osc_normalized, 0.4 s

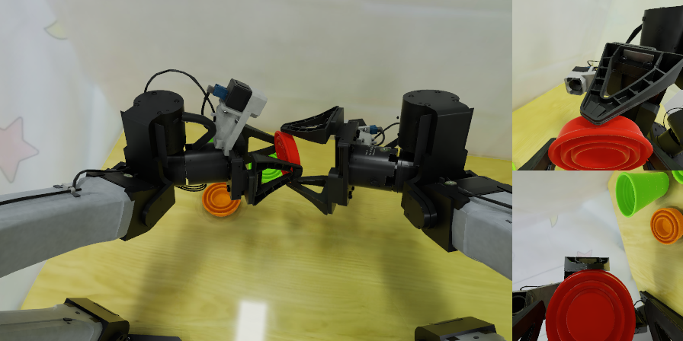R 254 -29 198, 31 92 -24, -35 -12 -93, 92. L 251 -19 200, 23 -96 -16, -89 -28 36, 76. Camera -48 0 594, 57 5 -82, 5 -100 -2

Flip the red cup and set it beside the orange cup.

[0.101, -0.329, 0.002, -0.097, -0.037, -0.042, -1.00, -0.007, 0.057, -0.087, 0.252, -0.109, 0.041, -0.33]
